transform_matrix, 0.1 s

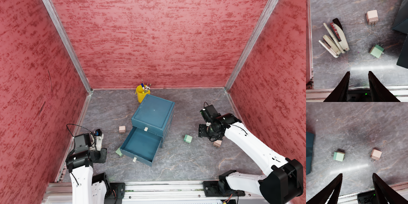R 239 -245 147, 30 -10 -95, -20 -98 4, 64. L 154 329 115, 46 -1 -89, -6 -100 -2, 39. Camera -141 57 880, 65 -1 -76, -2 -100 0
right matrix: 0.933 -0.198 0.300 0.239 -0.175 -0.979 -0.102 -0.245 0.314 0.043 -0.949 0.147; gripper: 0.064
left matrix: 0.888 -0.057 0.457 0.154 -0.059 -0.998 -0.011 0.329 0.457 -0.017 -0.889 0.115; gripper: 0.039

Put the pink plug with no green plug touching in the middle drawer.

right matrix: 0.881 -0.303 0.363 0.243 -0.279 -0.953 -0.119 -0.267 0.382 0.003 -0.924 0.149; gripper: 0.070
left matrix: 0.843 -0.100 0.528 0.168 -0.087 -0.995 -0.049 0.323 0.530 -0.005 -0.848 0.114; gripper: 0.040
